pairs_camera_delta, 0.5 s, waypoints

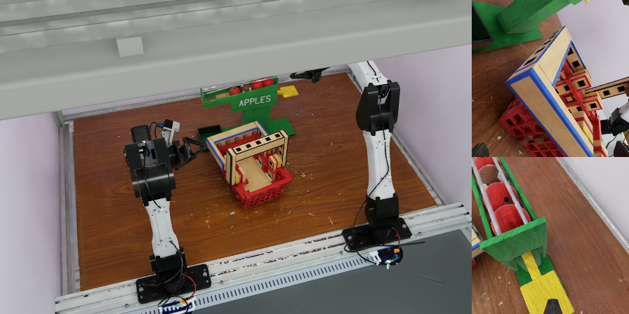R 193 -270 1496, -73 30 61, 22 -75 63, 0. L -119 -17 1409, 85 -16 51, 44 -32 -84, 89. Camera 1164, 1 -67 -74

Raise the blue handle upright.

R: position x=+3 y=+24 z=+29 rotation rx=-3.7 ry=+3.2 rz=-0.8 | L: position x=-3 y=+0 z=+3 rotation rx=-0.7 ry=-0.4 rz=-0.5 grip=+1
